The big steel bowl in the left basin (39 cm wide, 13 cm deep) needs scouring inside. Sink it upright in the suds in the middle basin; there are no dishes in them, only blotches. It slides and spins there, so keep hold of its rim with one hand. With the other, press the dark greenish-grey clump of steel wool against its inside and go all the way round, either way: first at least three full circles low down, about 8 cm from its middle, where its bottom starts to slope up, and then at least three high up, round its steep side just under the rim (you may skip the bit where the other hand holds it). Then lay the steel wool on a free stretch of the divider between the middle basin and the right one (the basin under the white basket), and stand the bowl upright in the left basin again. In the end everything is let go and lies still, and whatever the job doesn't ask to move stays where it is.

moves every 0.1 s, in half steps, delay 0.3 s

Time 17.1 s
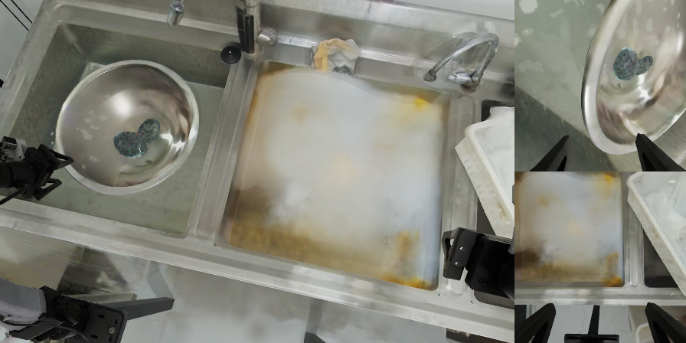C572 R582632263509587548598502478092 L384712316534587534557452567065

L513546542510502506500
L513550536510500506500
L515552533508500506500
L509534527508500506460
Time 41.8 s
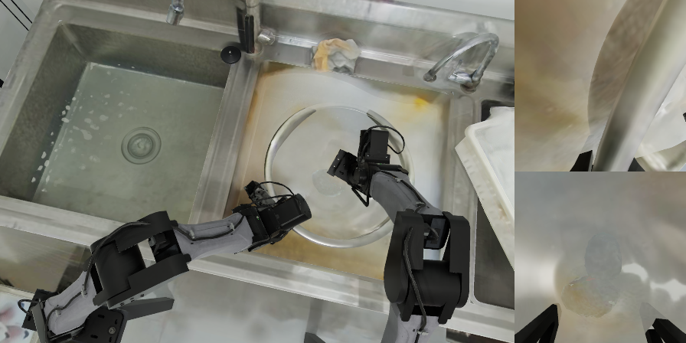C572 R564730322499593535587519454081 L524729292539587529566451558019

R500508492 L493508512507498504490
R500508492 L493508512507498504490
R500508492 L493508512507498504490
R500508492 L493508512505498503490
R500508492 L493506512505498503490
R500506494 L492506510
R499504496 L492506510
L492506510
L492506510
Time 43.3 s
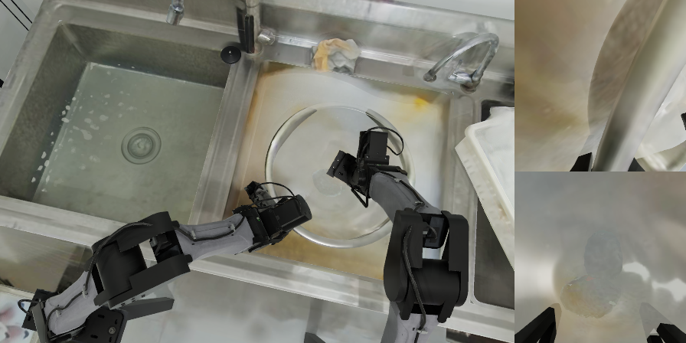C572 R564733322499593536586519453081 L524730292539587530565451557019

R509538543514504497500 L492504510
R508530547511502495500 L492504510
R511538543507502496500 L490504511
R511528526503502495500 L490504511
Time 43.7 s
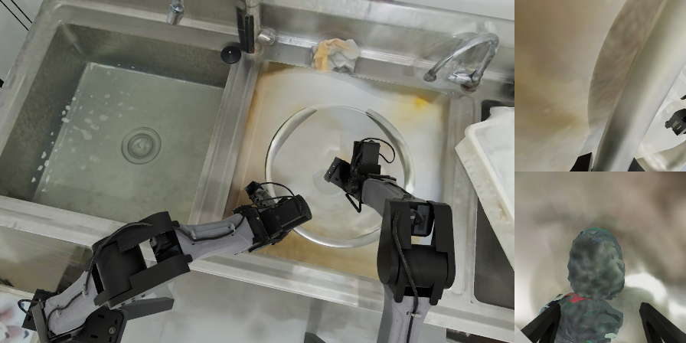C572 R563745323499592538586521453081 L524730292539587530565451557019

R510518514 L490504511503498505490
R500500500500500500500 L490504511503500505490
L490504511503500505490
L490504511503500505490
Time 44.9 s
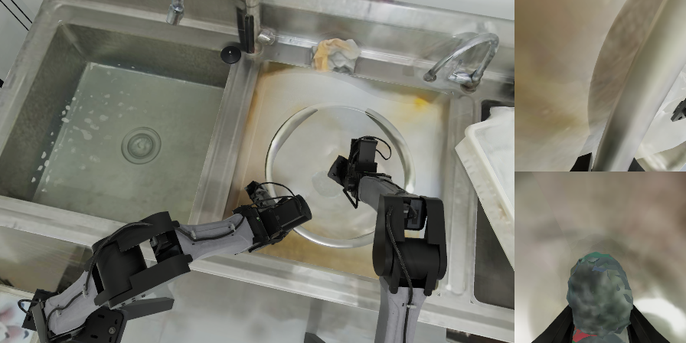C572 R563748328499591542586522454050 L524730292539587530566451557019

R505500503 L492504508
R503482503500496498490 L492504508
R503462503497490497490 L493504506
R501462504490476492490 L493504504
R499462504483462490490 L495504503
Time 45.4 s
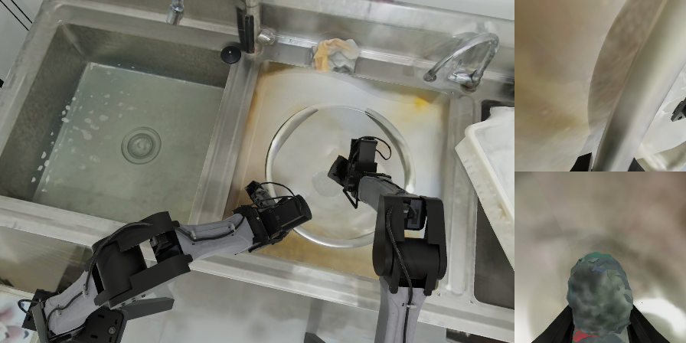C572 R563748328499591542586522454050 L524730292539587531566450557019

R498462509480452487490 L493504504
R496468509480448487490 L493504504
R496484499476444488490 L495504503
R494502485470442489490 L495504503
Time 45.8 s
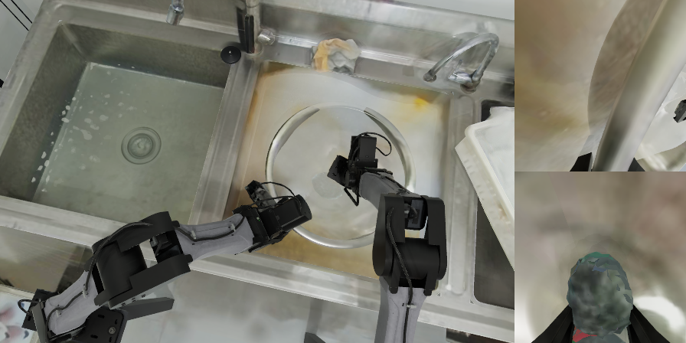C572 R563746328498593538590518461050 L524730292539587531567450556019

R492508477469440491490 L495504503
R492504475469440493490 L495504503
R492498477470440497490 L494504501
R491494482470440497490 L494504501
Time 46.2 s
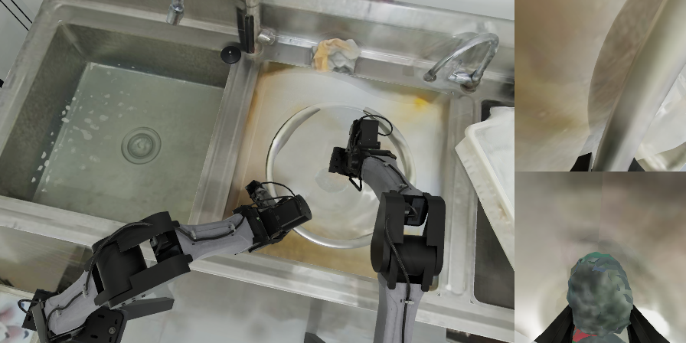C572 R562744332495595530598511482050 L524730292539587531567450555019

R495494479477454500490 L494504501
R496496470482470501490 L494504501
R495496466484482502490 L494504501
R498496476488488501490 L494504501
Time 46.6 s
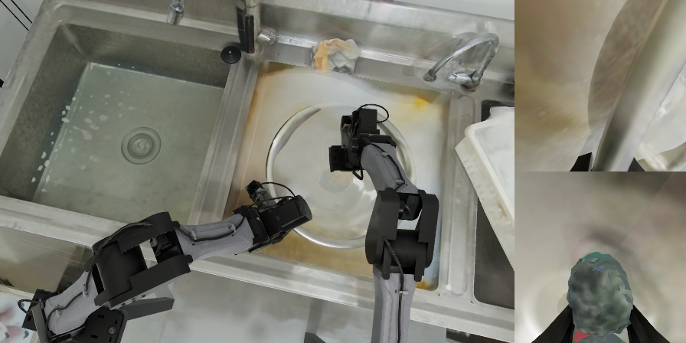C572 R561744333492598520599507507050 L524730292539587531567450555019

R500494484492492502490 L494504501
R501492487494492501490 L494504501
R499492490494494501490 L494504501
R499494490494494501490 L496504501
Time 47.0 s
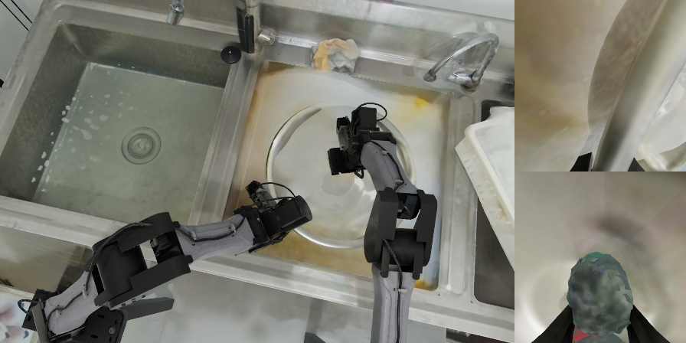C572 R561745331490599514599508514050 L524730292539587532567450555019

R499492490494494501490 L496504501
R501492489494494501490 L496504501
R501494489494494501490 L496504501
R499492490494494501490 L496504501
R499492490494496501490 L494504500
R501492489494496501490 L496504499
R501494489494496501490 L496504499
R499492490494496501490 L496504499
R499492490494496501490 L496504499
R501492489494496501490 L494504500
R499494490494496501490 L496502499
R501494489494496501490 L496502499
R499492490494496501490 L496502499
R501492489494496501490 L496502499
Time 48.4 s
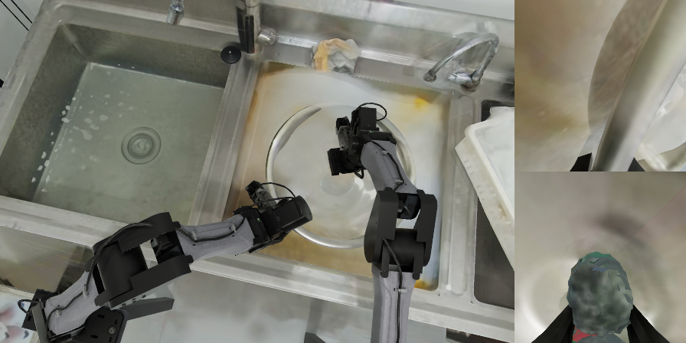C572 R561745331490599514599507515050 L524730292539586532566450555019

R501492489494496501490 L496502499
R501494489494496501490 L496502499
R499492490494496501490 L496502499
R473504492500494502490 L496502499
R444516498508494500490 L496502501
R440520499510494499490 L496502501
R427510513518496499490 L496502501
R418512511518498497490 L495502503
R431512503514498498490 L495502503503506505490
R439520470502498508490 L495502503503506505490
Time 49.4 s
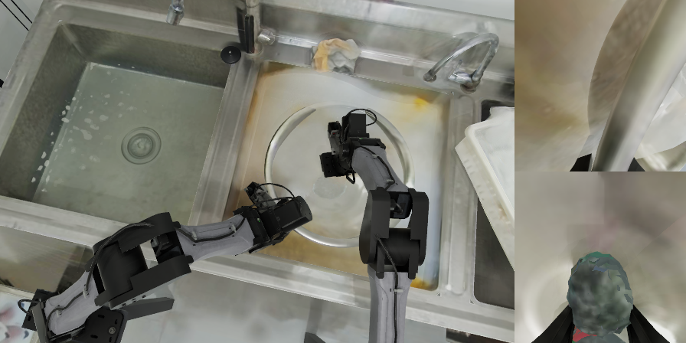C572 R555748330490598518598507517050 L524730292539587531564450558019

R441528439490496519490 L496502501503508505490
R440536412482496527490 L496502501503510505490
R461538395468496529490 L496502501503510505490
R483538378455494526490 L496502501503510505490
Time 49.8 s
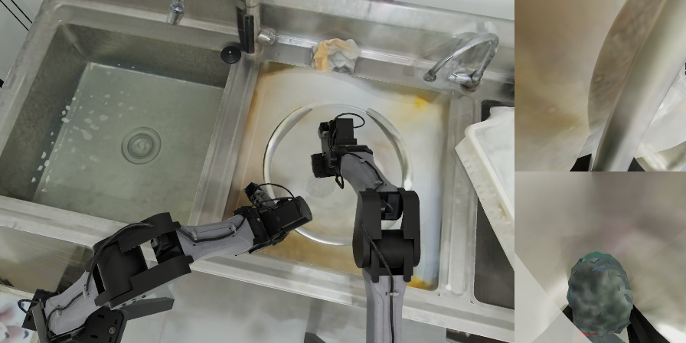C572 R550748331493596525599503516050 L524730292538587532563450560019

R520530375445496512490 L496502501503510505490
R551524367437496497490 L496502501503510505490
R565520366435494488490 L496502501503510505490
R586514383442494474490 L498502500503508503490
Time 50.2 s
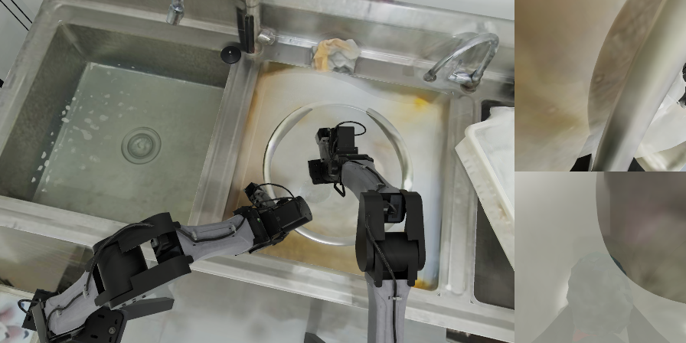C572 R546749327482595526598514516050 L524730292538587532563450560019

R600510406453494462490 L498502499503508503490
R604510448474494455490 L498502499501506504490
R606510485490494453490 L497502497
R586512521503496462490 L499502496
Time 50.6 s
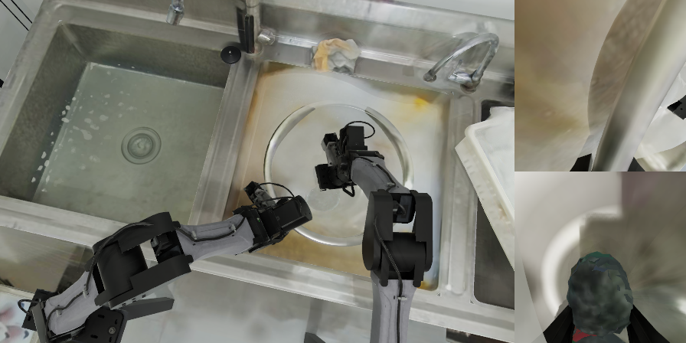C572 R550748321481597514597516516050 L524730293538587532564450558019

R573512550513500470490 L499502494
R555514570521500478490 L499502494
R525514574519500487490 L499502494
R498510581521500493490 L499502494
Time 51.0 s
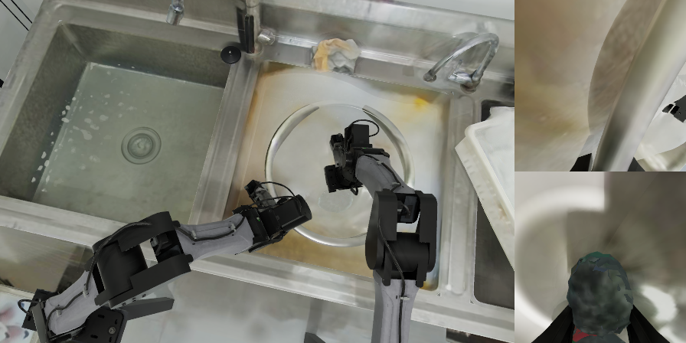C572 R560748321496599511598502518050 L524730293538586533566450556019

R480508590522502496490 L499502490
R460496570523502500490 L502502485
R439490543518502506490 L507502478496504501490
R426488509510500508490 L507502478496504501490
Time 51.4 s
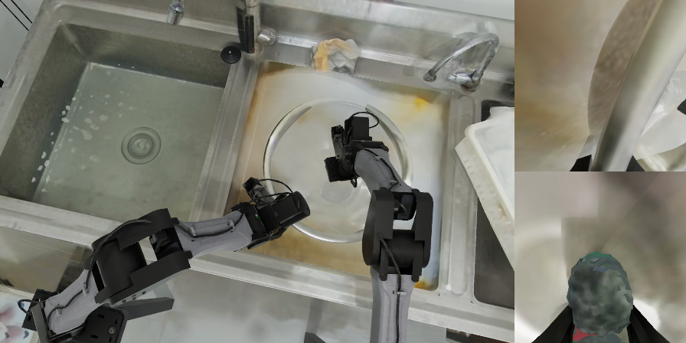C572 R560748328498599515598499520050 L523730296538586534565449557019

R429494473501500512490 L505502478494504501490
R428496446497500519490 L505502478494504501490
R427498432494500524490 L505502478494504501490
R444506419484500527490 L505502478494504501490
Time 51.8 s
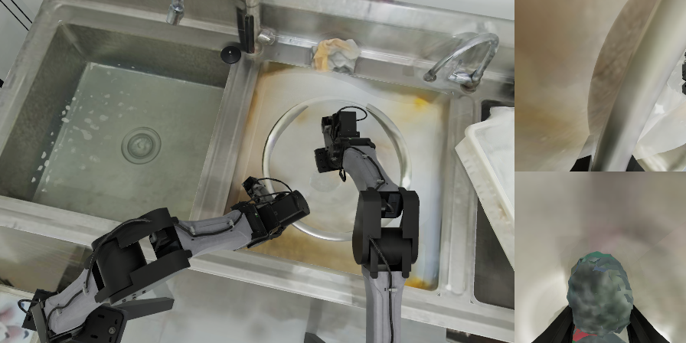C572 R553748335497597525598498519050 L522730296537586535564449557019

R462516407474500529490 L505502478494504500490
R476522399466498527490 L505502478494504501490
R508520395457498519490 L505502478496504501490
R538516389448498507490 L505502478496504501490
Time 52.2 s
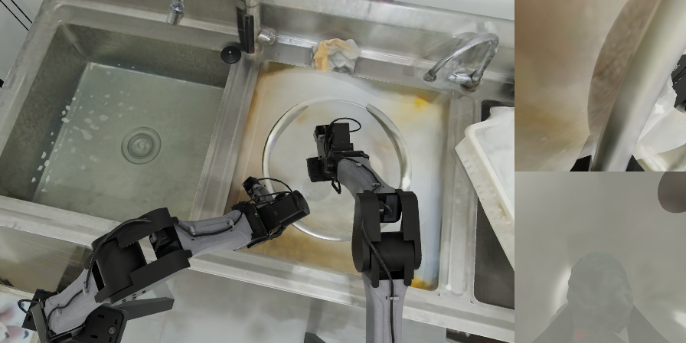C572 R546748328489596526598506517050 L522730296537586535564449557019

R549512386444498500490 L505502480494504500490
R569504400449494486490 L505502480494504500490
R584496417454494475490 L505502480494504500490
R593494451472492464490 L505502480494504500490
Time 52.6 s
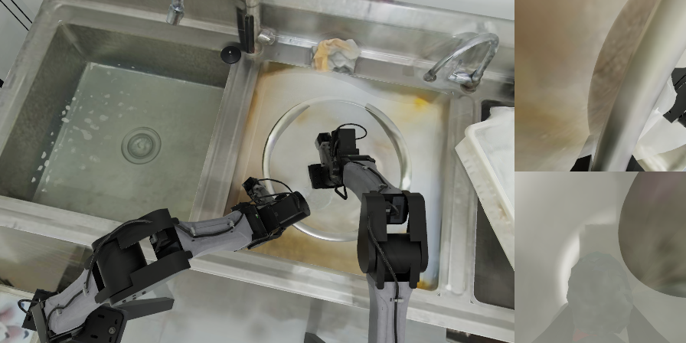C572 R546749321481597518597517515050 L522730296537586535565449557019

R601496482487490456490 L505502480494504500490
R586500521504492460490 L503502481492504500490
R577502552516494465490 L503504481492504500490
R571504568522496472490 L503502481491504498490
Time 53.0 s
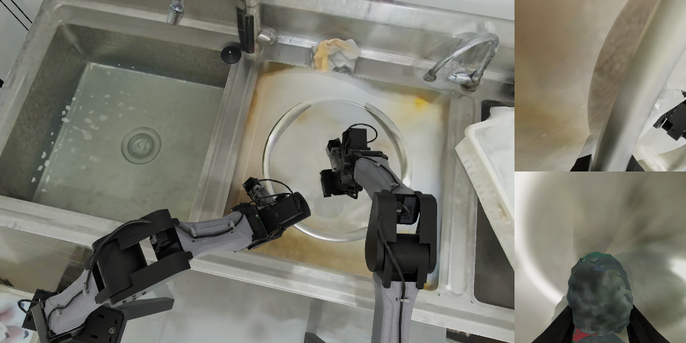C572 R555748315488599505598511514050 L522730296537586536565449556019

R544506582524498481490 L503502481492504500490
R521508590522500490490 L503502481492504500490
R502510588520500497490 L503502481492504500490
R472502567515498500490 L503502481492504500490
